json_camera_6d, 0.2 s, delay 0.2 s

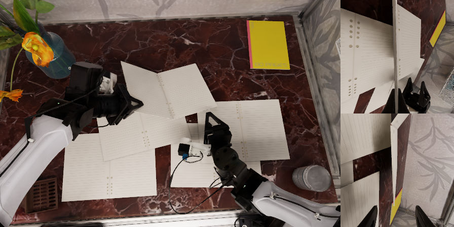R 118 25 690, -22 -78 59, -8 -59 -80, 54. L -91 -28 656, 65 -7 76, 58 -60 -55, 2. Camera 758, 2 -28 -96
{"right": {"position": [0.118, 0.025, 0.690], "rotation": [-0.972, 0.226, -0.067, -0.082, -0.590, -0.803], "gripper": 0.054}, "left": {"position": [-0.091, -0.028, 0.656], "rotation": [-0.493, -0.798, 0.347, 0.579, -0.598, -0.555], "gripper": 0.002}}

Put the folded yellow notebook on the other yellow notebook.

{"right": {"position": [0.101, -0.009, 0.707], "rotation": [-0.965, 0.244, -0.095, -0.063, -0.570, -0.819], "gripper": 0.042}, "left": {"position": [-0.090, -0.029, 0.655], "rotation": [-0.502, -0.798, 0.333, 0.576, -0.596, -0.559], "gripper": 0.000}}
